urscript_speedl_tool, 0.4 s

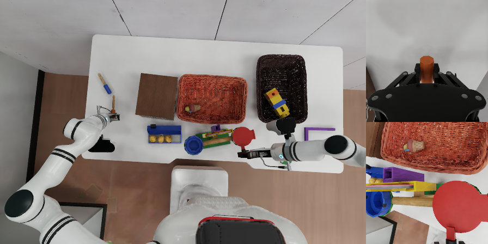R 231 796 -58, -50 86 -9, 85 51 16, 32. L -314 895 101, -6 97 25, -100 -6 2, 18. Camera 955, -1 100 8, 100 1 0

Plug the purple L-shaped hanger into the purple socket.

speedl(in_tool([-0.002, 0.041, -0.102, -0.07, 0.02, 0.03]), a=5) # right
rq_move(118) # right
speedl(in_tool([0.000, 0.000, 0.000, 0.00, 0.00, 0.00]), a=5) # left
rq_move(255) # left
